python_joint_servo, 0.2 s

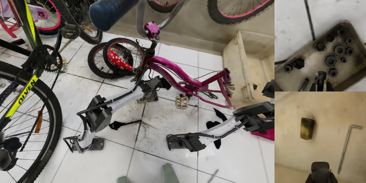R joints -61 140 145 -58 0 60, 299 -841 179, 31 -52 -80, -77 36 -53, 19. L joints -53 131 110 -51 -6 -23, 325 -90 55, 27 -17 -95, -48 -87 2, 12. Camera 50 -2 715, 42 -2 -91, -2 -100 1
right.servo_j([-1.060, 2.442, 2.527, -1.012, -0.004, 1.050])
right.gripper.move(0.019)
left.servo_j([-0.924, 2.291, 1.912, -0.897, -0.102, -0.407])
left.gripper.move(0.012)

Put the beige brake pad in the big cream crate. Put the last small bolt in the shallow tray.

right.servo_j([-1.045, 2.536, 2.554, -0.986, -0.030, 0.969])
right.gripper.move(0.000)
left.servo_j([-0.915, 2.386, 1.977, -0.903, -0.143, -0.466])
left.gripper.move(0.000)
